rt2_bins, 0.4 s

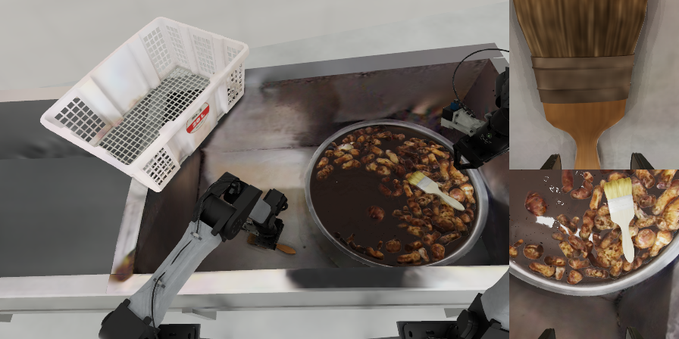R 378 -424 12, 2 5 -100, 45 -89 -3, 47. L 319 59 -367, -6 -12 -99, 93 -38 -1, 46. Camera 1 -2 693, 49 10 -86, 0 -99 -12

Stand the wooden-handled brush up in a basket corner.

0 128 128 128 128 128 128 128 127 127 119 128 128 128 126
